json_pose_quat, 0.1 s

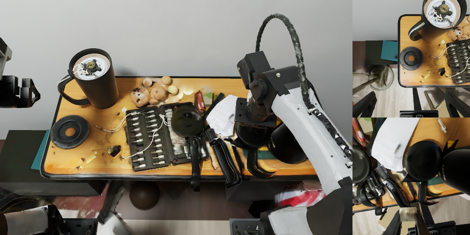R 271 -240 186, 20 -6 -98, -18 -98 3, 20. L 270 343 312, 46 -1 -89, 0 -100 1, 93. Camera -78 -37 826, 49 0 -87, 0 -100 0
{"right": {"position": [0.271, -0.240, 0.186], "rotation": [0.023, 0.991, -0.088, 0.103], "gripper": 0.020}, "left": {"position": [0.270, 0.343, 0.312], "rotation": [0.005, 0.971, 0.003, 0.238], "gripper": 0.093}}

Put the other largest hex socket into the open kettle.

{"right": {"position": [0.267, -0.310, 0.230], "rotation": [0.021, 0.986, -0.120, 0.115], "gripper": 0.013}}
